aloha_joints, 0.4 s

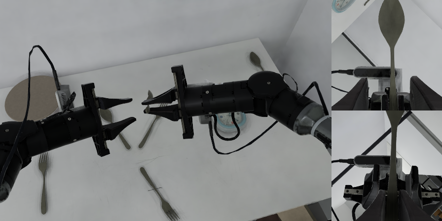R joints 20 87 -63 85 49 29, 320 -2 289, 30 91 -29, -69 0 -72, 10. L joints -11 88 -61 -84 59 -29, 332 46 270, 29 -91 -31, 72 -1 70, 35. Camera 13 44 770, 51 -13 -85, -25 -97 0
[-0.186, 1.530, -1.072, -1.465, 1.021, -0.505, 0.39, 0.349, 1.524, -1.103, 1.476, 0.850, 0.510, 0.11]

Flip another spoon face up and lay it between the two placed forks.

[-0.294, 1.604, -1.124, -1.521, 0.920, -0.472, 0.39, 0.349, 1.524, -1.103, 1.476, 0.850, 0.510, 0.00]
